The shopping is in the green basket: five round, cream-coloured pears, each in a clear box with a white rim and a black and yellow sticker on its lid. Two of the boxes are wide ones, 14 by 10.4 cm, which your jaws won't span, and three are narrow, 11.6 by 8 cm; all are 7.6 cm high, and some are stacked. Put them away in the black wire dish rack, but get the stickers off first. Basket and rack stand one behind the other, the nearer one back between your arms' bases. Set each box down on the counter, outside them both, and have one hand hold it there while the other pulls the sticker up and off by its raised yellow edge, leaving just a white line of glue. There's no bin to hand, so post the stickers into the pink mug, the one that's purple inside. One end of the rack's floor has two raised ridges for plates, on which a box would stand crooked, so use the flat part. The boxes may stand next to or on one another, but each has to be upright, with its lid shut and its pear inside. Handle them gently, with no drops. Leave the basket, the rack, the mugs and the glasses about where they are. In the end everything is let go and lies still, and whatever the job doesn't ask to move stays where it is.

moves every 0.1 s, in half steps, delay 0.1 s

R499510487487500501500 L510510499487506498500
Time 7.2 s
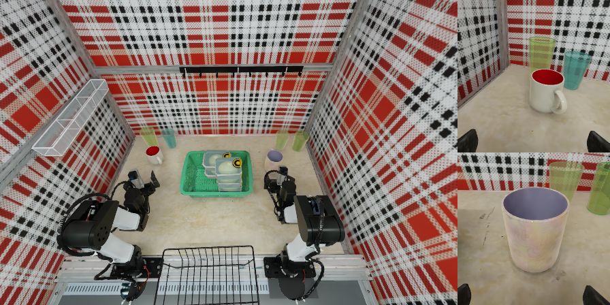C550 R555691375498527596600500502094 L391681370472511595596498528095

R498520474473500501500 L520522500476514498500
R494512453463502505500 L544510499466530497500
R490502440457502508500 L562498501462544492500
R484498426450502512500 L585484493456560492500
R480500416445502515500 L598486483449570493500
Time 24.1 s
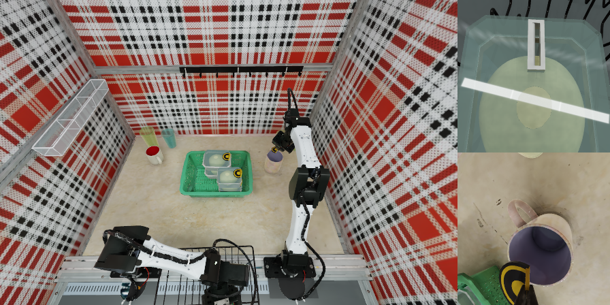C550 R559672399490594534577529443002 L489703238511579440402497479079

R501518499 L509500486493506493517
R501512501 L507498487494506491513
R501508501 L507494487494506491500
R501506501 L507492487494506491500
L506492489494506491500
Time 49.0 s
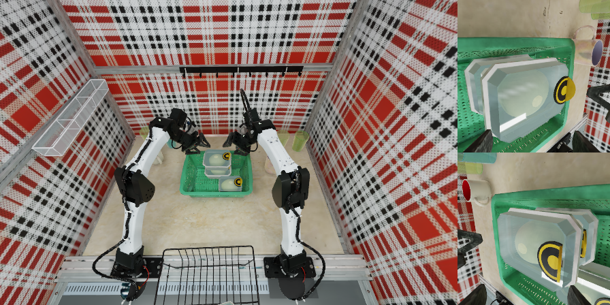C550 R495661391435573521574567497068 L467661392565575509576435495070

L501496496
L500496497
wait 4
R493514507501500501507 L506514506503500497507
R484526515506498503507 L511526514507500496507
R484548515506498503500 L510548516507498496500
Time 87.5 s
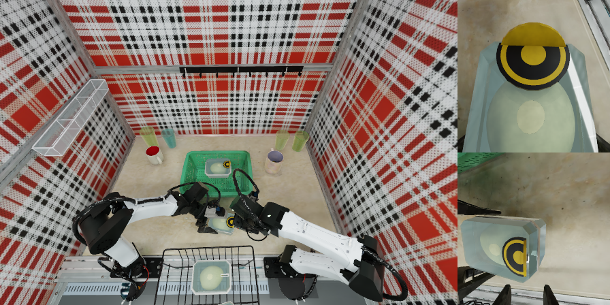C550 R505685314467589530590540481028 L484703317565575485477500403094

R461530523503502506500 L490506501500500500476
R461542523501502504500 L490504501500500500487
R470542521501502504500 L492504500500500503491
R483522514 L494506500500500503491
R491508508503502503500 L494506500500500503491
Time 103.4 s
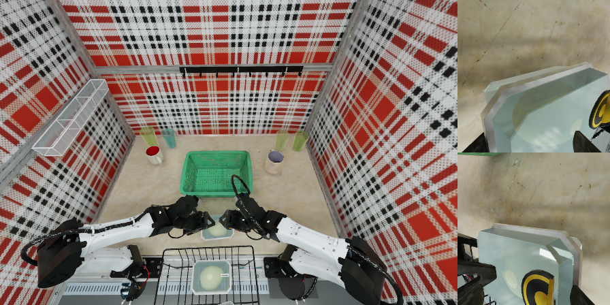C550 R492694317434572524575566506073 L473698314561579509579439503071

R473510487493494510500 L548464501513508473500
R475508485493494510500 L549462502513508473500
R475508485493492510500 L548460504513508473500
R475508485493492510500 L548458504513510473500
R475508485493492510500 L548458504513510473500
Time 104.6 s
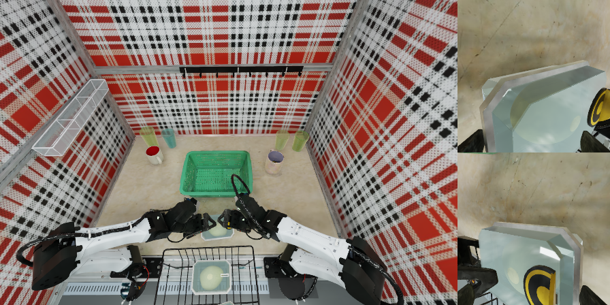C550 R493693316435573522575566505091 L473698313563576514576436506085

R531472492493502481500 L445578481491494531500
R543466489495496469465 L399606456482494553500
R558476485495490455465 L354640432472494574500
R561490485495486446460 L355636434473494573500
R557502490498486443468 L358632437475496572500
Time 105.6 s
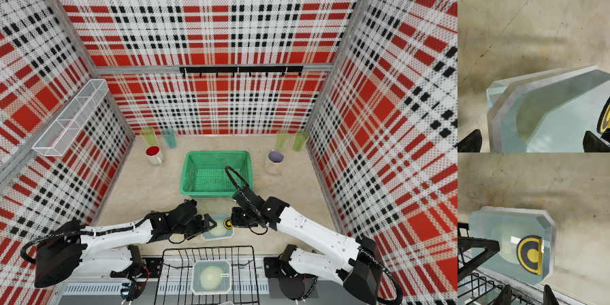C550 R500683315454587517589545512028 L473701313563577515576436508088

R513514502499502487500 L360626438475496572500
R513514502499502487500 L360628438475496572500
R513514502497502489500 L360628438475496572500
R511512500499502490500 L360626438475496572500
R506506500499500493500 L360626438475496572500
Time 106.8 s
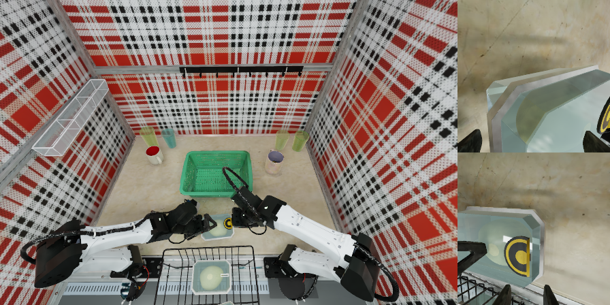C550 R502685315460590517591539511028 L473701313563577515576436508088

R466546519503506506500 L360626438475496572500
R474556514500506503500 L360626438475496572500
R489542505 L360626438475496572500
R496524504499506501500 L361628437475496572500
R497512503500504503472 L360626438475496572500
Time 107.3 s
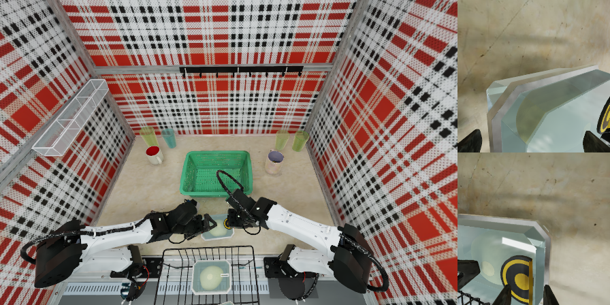C550 R498692317460590517591539512028 L473701313563577515576436508088

R499510501499504501472 L360626438475496572500
R500510500499504501491 L360626438475496572500
R496508499 L360626438475496572500
R496508499 L360626438475496572500
R496508499 L360628438475496572500
R497510497 L361626437475496572500
R500510494496502501499 L361626437475496572500
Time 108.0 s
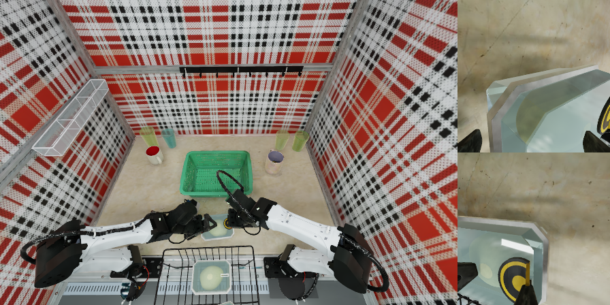C550 R498692317460590518592538511002 L473701313563577515576436508088

R504498493 L360628438475496572500
R506484492494502497499 L360626438475496572500
R507464490494502497499 L361628437475496572500
R509444489493502496499 L360628438475496572500
R501422496497500500499 L360628438475496572500
R499414501501500504499 L360626438475496572500
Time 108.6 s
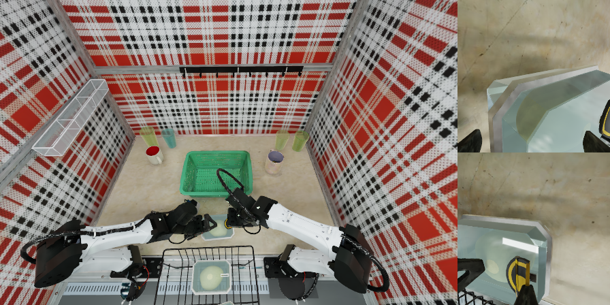C550 R498688317460590517592538510002 L473701313563576514576436508088

R504442499 L360626438475496572500
R513470493 L358626440475496572500
R516488490 L358626440475496572500
R513488493 L358626440475496572500
R510486496 L360626438475496572500
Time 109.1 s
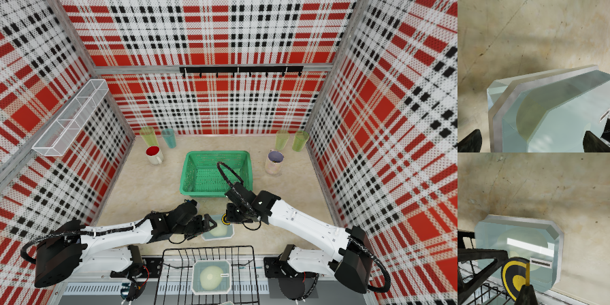C550 R496681317459589518591540510002 L473701313563576514576436508088

R507486496 L360628438475496572500
R506486497 L360626438475496572500
R503488497 L358626440475496572500
R501494499 L358626440475496572500
L360626438475496572500
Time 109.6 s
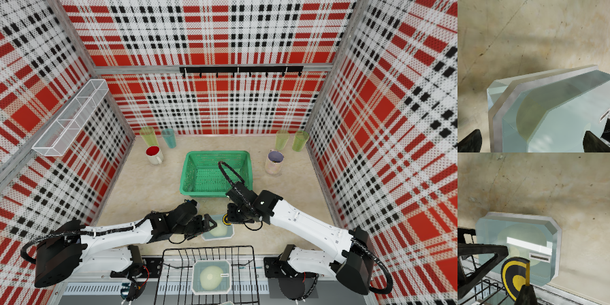C550 R497679316459590517591540510002 L473701313563576514576436508088

L360628438475496572500
L360626438475496572500
L360628438475496572500
R515486516499502496499 L433558476494498534500
R533472529497502494499 L505486511511498495500
R562464573499510493499 L500496508510498499500
R582470602499516490499 L493506504507498504500
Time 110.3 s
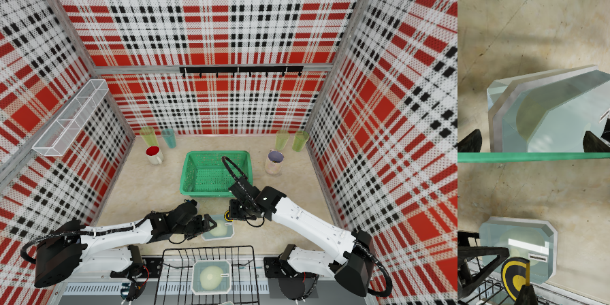C550 R500675320459589519591540507002 L473701313563576514576436508088

R597482620496520487499 L484492501504498507500
R598486625496520487499 L477478497503500509500
R600488623495520489499 L462464495503500509500
R598490625496522490499 L452456494503500506500
R601494625494522491499 L460442496
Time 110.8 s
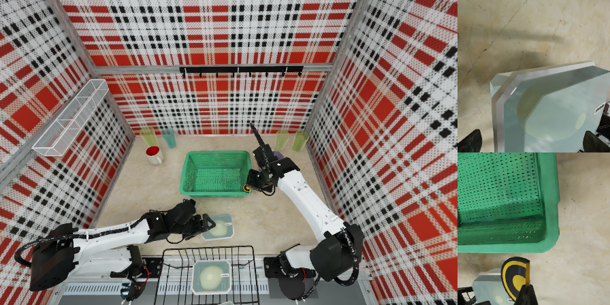C550 R521668348470591528592535484002 L471697312562577514577437509088

R601500625493524490499 L473434495501504504500
R600504623490526490499 L489432497503506503481
R601508622490526490499 L493436501504508499481
R603514621490528490499 L492472500506506500490
R607520619489530488499 L491502503506504500500
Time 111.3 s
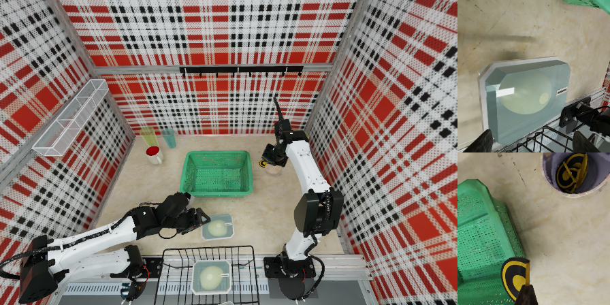C550 R542665377480592533587532463002 L469683313565575514575434507070

R594528612490526490499 L489514500504502504500
R583536603493524493499 L489516500504500504500
R554554559490516496499 L490512501504500504500
R532568525489510497499 L490510501504500504500
R516556499489506497499 L490510501504500504500
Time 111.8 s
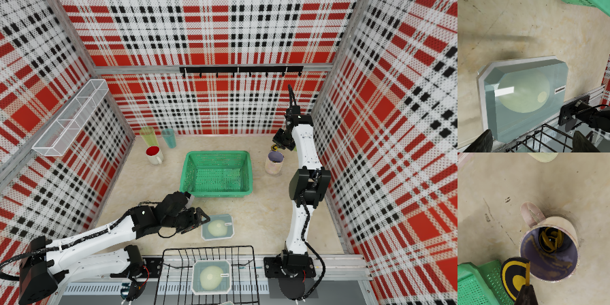C550 R558668400488593536582530451002 L469683313565575514575434507070

R510542499492504497499 L490512501504500504500
R508526503496504496499 L490512501504500504500
R507520504 L492510500
R507522504 L493504501
R507522502 L497498503
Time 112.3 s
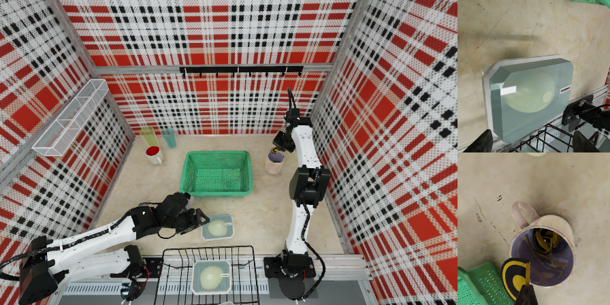C550 R559671399489594533581528449002 L468685312564576513576435506070

R507522502 L497498503
R503520500
R501512501
R500508500
R500506500
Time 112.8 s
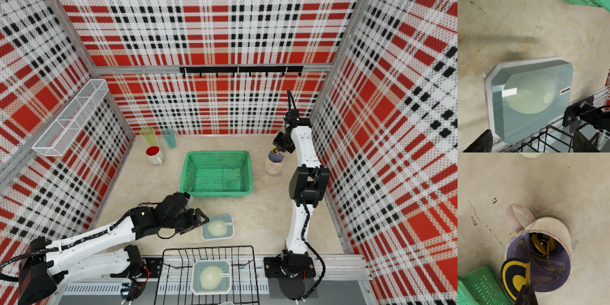C550 R560673400491594533581526448002 L468685313564576514576435505070

hold
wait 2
R501516507504500501499
R503530514507500502499
R501544510507500502499
R500534511511498500499
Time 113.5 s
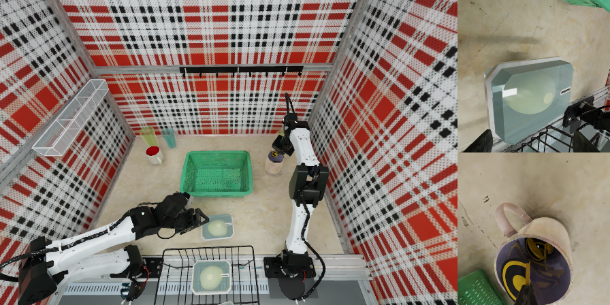C550 R560680399490595530581525447002 L468685313564576515576435505070

R500520508511498500499
R500500508511498500499
R500476508514498500521
R500466506513498502521
R499464496508498500514
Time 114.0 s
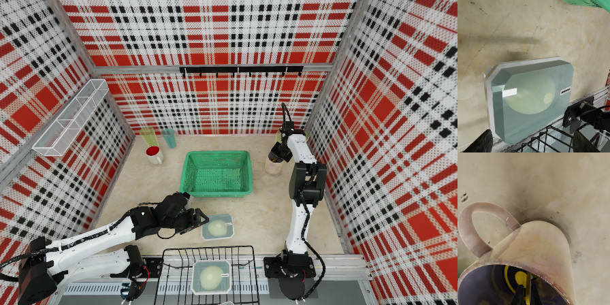C550 R560691399490596528581524446014 L468685313564576515576435505070

R497464489504500501500
R497440486
R496414484501498501500
R485392479507494504500
R473380478513490507500
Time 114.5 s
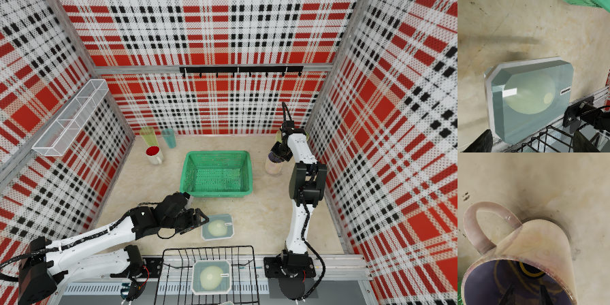C550 R560688399490595528581524446021 L468685313564576515576435505070

R442398440512480516513
R414400411517472520513
R389414379517464523531
R375426371519460526525
R375444371518460527522
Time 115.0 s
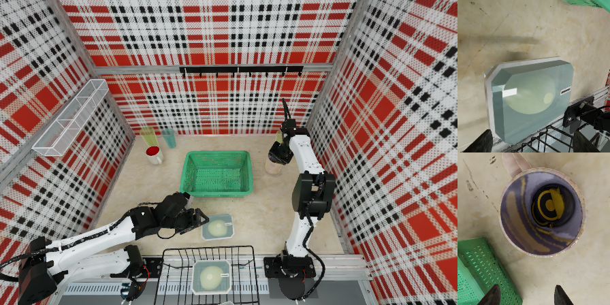C550 R550676384481594530584532455052 L468685313564576515576435505070

R379460372516462529510
R382468375516462529505
R382470375515462530500
R382474375515464533500
R383478376514464534500
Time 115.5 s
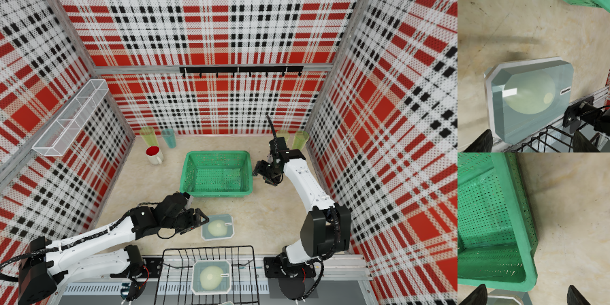C550 R528674356462589526587544477067 L468685313564576515576435505070

R383490376511466534500
R385496378509466536500
R390506384506468535500
R396510389504470535500
R415510412504476533500
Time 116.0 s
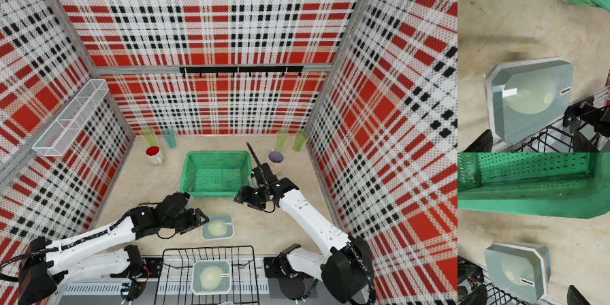C550 R506680329444581516582557498067 L468685313564576515576435505070

R429508432505480528500
R455508460504488521500
R469510474503490517500
R480498488503494514500
R482486493504494513500
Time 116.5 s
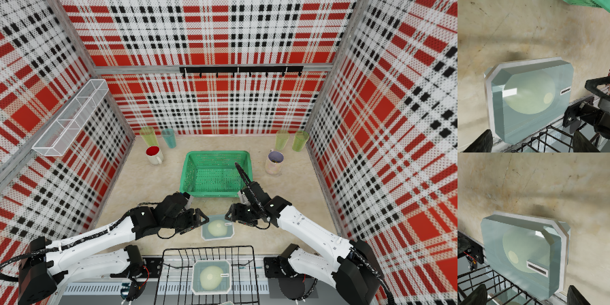C550 R498688317437577508577563504067 L468685313564576515576435505070

R483476497505494511500
R483476497505494511500
R486478497504494510500
R487478496504494510500
R489480497504496510500
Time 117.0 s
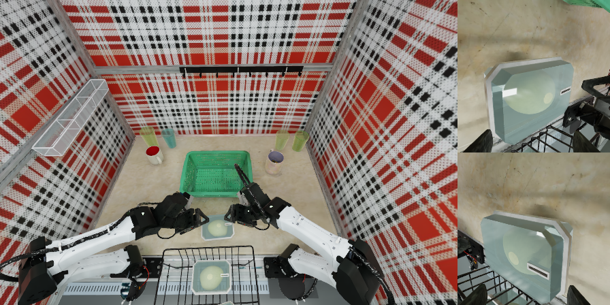C550 R497688317435576508576564505067 L468685313564576515576435505070

R492484497504496507500
R493490498
R497496500
hold
hold
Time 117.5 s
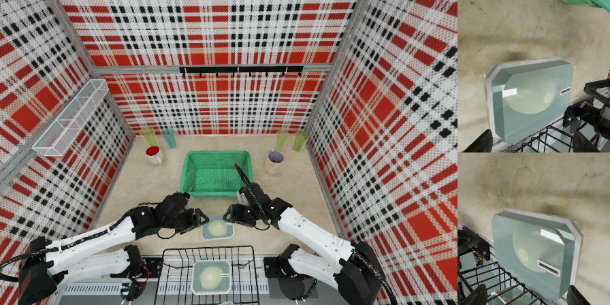C550 R496686316432573507574567508067 L468685313564576515576435505070

hold
R491520506504504504508 L514520506504502496507
R481544510508506506508 L527540510507504490507
R482566504506506503512 L528558509504504493512
R489572503501506499508 L528556509506502494508
R494556508501506499500 L527534508506502494500
R497544508500506497500 L524520507504500493500
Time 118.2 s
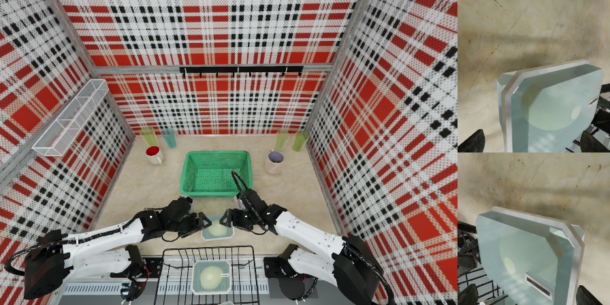C550 R493695315431572507573568508083 L469696312562577513577437506083

R496528507501506496500 L521506510506500494500
R494522503500506494500 L520502509504500496500
R497516500500506494493 L518496505504500499493
R501512501499506496493 L515494505503500500493
R493496504501502501489 L528474509506502492488
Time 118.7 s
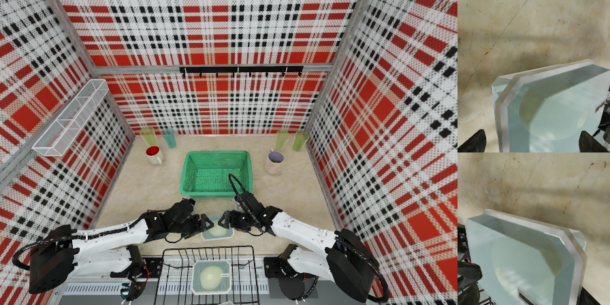C550 R491698315431572508573568508078 L471699312563576512576436505079

R480478505504496510492 L542452515509504480492
R469464505505492517500 L555432516512506472495
R457450505508490526500 L565418515515508466500
R455424508511490528500 L568392518516508465500
R452398510512490530500 L570364521518508461500
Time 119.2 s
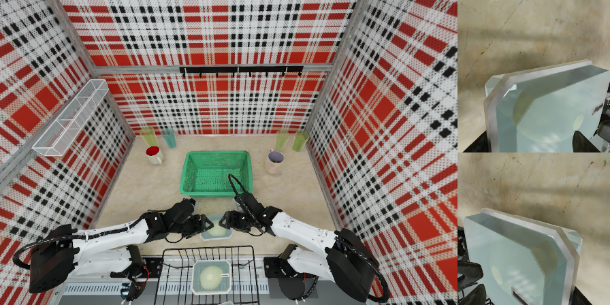C550 R491698315431572508573568508069 L471698312564576513576435505070

R452398510512490530500 L570366521518508461500
R453408509512490530500 L569376520519508459500
R455424508512490530500 L570388521521508458500
R456432506512490527500 L572392522521508458500
R456434506512490527500 L573392521521508458500
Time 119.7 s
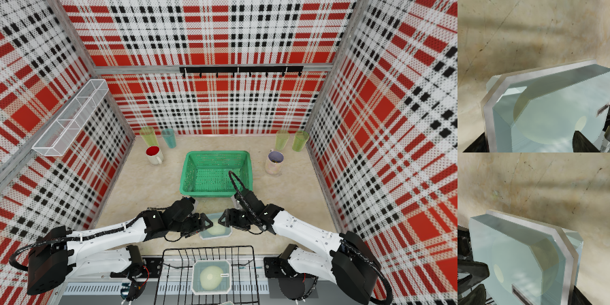C550 R491693315431572508572569508069 L471695312563577512577437505070

R456434506511490528500 L572392522521508458500
R456434506511490528500 L572392522521508458500
R456434506511490528500 L572392522521508458500
R468404498505492520500 L559366512516510465500
R476376490500494514500 L547340505510510473500
R473336487501496516500 L542302501510508473500
R472322485503500517500 L537290498510508473500
R468324475504508518500 L536294485512504472500
R464328465505514520500 L536300474513502471500
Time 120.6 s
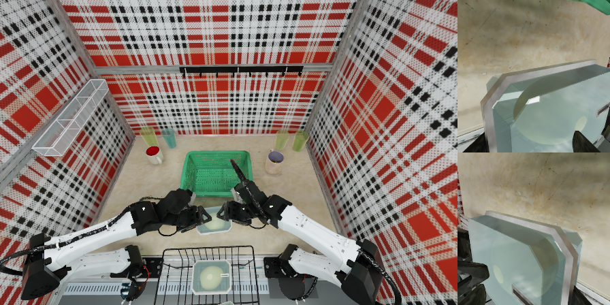C550 R490673315432572510573568507069 L471675312562578512578437506070

R457356436505520526500 L542328443513498465500
R453376417504526533500 L547352424513494459500
R448412394498528538500 L551390400509490455500
R442428389494532545500 L558406394504486449500
R438454384488530545500 L561432391498486449500
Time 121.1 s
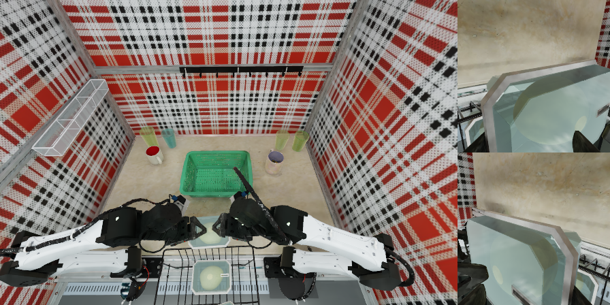C550 R488658294432572515574568506069 L469660292562577512578437500070

R436480384484528546500 L564458388491486448500
R438504407484522538500 L562480409489488455500
R442512425485516534500 L559490426489492457500
R443490466490518532500 L561466466491488459500
R446468493494520534500 L564446491492484457500
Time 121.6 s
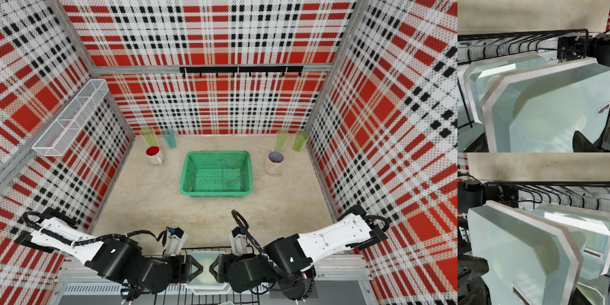C550 R487667269432573508573568504069 L468669268563578504578437494070

R449448508495520535500 L566426503494484456500
R450446512497518537500 L566424505495484455500
R449446513498516535500 L566424505497486456500
R449446513498516535500 L566424505497486456500
R450446512498516535500 L565424504497486456500
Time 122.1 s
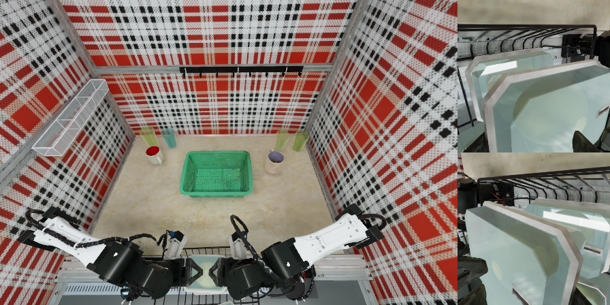C550 R487669267432573508573568502069 L467670268563578504578438496070

R449446510498516535500 L565424504497486456500
R450450512499508537500 L571428504495480455500
R453454515501500538500 L578434503494474453500
R453462515501502538500 L576442501495476455500
R452466513499506537500 L574448498495482455500
R460486511501506524500 L557466498498488466500
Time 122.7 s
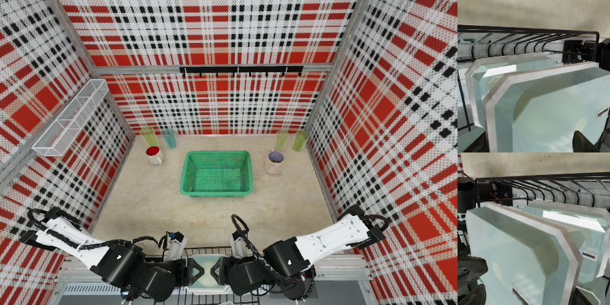C550 R488671268432573507573568504069 L468672268562578508578438499070

R473504509504506513500 L544484499500492477500
R473496509503506514500 L544474499499492476500
R470488509501506516500 L542468501499492476500
R469480508501506518500 L540464501499492476500
R467476507501506518500 L540464501500492477500
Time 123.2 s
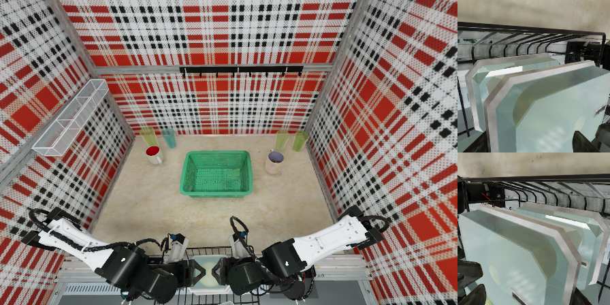C550 R488675269433574507574567505069 L469675268562578508578437500070

R467476507501506518500 L540464501500492477500
R467476507501506518500 L540464501500492477500
R467476507501506518500 L540464501500494477500
R467476507501506518500 L540464501500494477500
R467476507501506518500 L540464501498494477500
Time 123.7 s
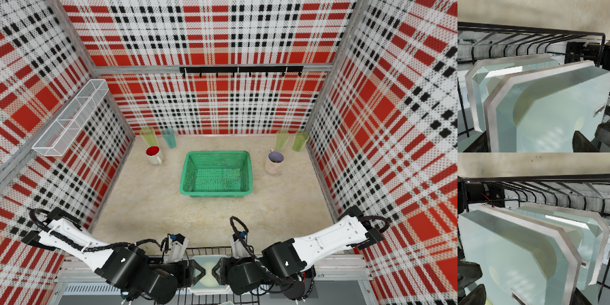C550 R488675269433574507574567504069 L469675268562578509578437500070

R494488508506506509511 L513480504503494486511
R518502510508506500511 L487496507507494496511
R531502512509506497518 L474498508508494500519
R541506513509506494513 L460504511508496506513
R539494520510506490507 L463486514508498511507
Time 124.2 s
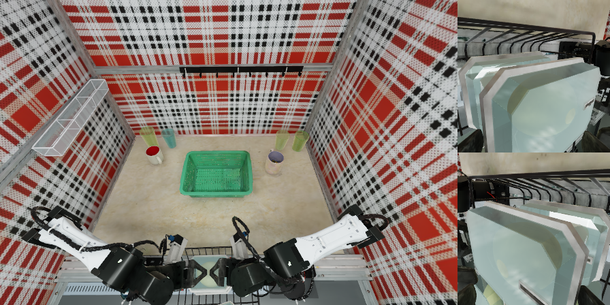C550 R489673268431572507572569505089 L469673267566574510575434501089

R535482522512508486500 L467468515510498513500
R528450523512508486500 L471444514508500514500
R522422520509508489500 L473430512505500511500
R517424517509506492500 L479432510505500511500
R517440517507506493500 L484438507504500510500
